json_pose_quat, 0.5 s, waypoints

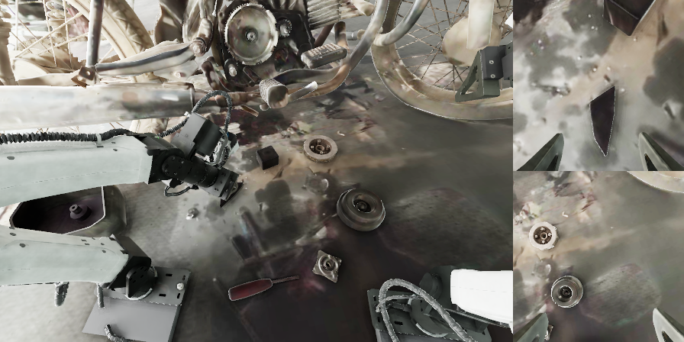R 275 -334 322, 48 1 -88, 0 -100 -1, 94. L 249 150 71, 43 -20 -88, -42 -91 0, 70. Camera -76 0 550, 60 11 -79, 11 -99 -5
{"right": {"position": [0.275, -0.334, 0.322], "rotation": [0.004, -0.969, 0.003, -0.245], "gripper": 0.094}, "left": {"position": [0.249, 0.150, 0.071], "rotation": [0.051, 0.947, -0.211, 0.236], "gripper": 0.070}}

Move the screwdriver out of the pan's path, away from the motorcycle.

{"left": {"position": [0.268, 0.139, 0.040], "rotation": [0.050, 0.948, -0.210, 0.235]}}
